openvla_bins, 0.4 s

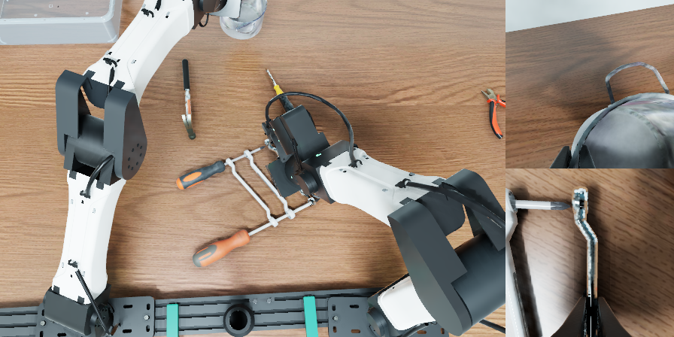R 69 0 873, -17 0 99, 88 -45 15, 8. L -59 -334 877, 14 -34 93, 98 17 -8, 7. Camera 841, -2 -34 -94

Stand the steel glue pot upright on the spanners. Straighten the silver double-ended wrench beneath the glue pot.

132 127 129 126 124 117 0 128 128 128 128 128 128 0
